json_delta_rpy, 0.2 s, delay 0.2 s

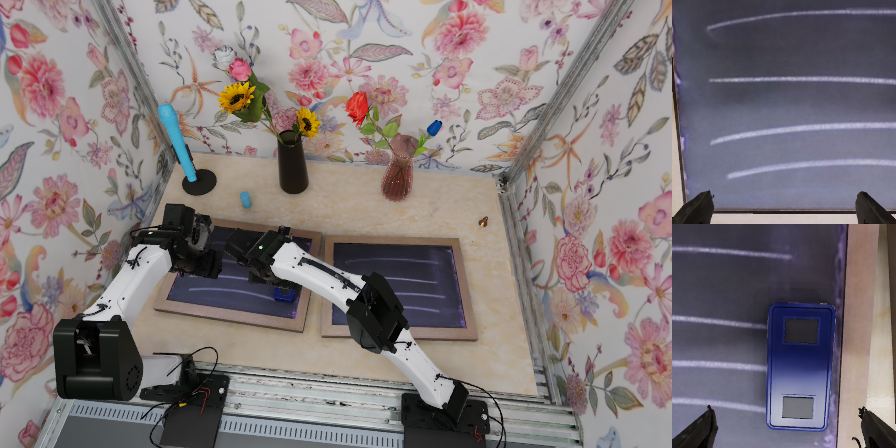R 272 116 96, 32 0 -95, -6 -100 -2, 86. L 274 314 116, 31 -2 -95, -6 -100 0, 79. Camera -145 -48 976, 56 3 -83, 9 -100 2

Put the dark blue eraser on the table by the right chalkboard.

{"right": {"position": {"x": 0.3, "y": 0.6, "z": 0.9}, "rotation": {"roll": 0.1, "pitch": 0.0, "yaw": -0.1}}, "left": {"position": {"x": 0.3, "y": 0.2, "z": 0.4}, "grip": 0.86}}
